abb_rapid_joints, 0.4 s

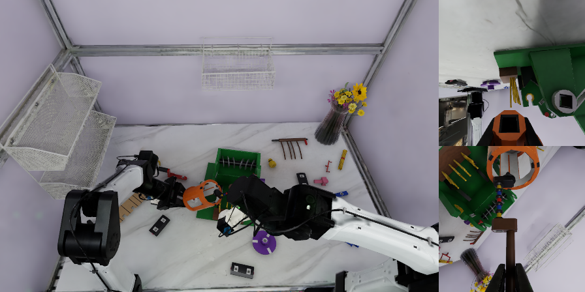R joints 70 81 86 -57 42 -82, 227 -21 304, 78 19 -60, 36 64 68, 9. L joints -4 99 63 -52 50 -83, 289 153 102, -4 -77 -64, 98 -15 12, 26. Camera -116 60 878, 64 -2 -77, -2 -100 0
T_ROB_R: MoveAbsJ [69.6,81.0,86.1,-56.7,42.2,-81.9], vmax, fine, tool0;
T_ROB_R: g_MoveTo 9.3;
T_ROB_L: MoveAbsJ [-3.9,99.0,62.5,-51.7,49.7,-83.0], vmax, fine, tool0;
T_ROB_L: g_MoveTo 25.9;

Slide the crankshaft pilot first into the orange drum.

T_ROB_R: MoveAbsJ [69.2,85.6,83.7,-48.1,40.6,-82.6], vmax, fine, tool0;
T_ROB_R: g_MoveTo 0.0;
T_ROB_L: MoveAbsJ [-3.9,99.0,62.5,-51.7,49.6,-83.0], vmax, fine, tool0;
T_ROB_L: g_MoveTo 0.0;
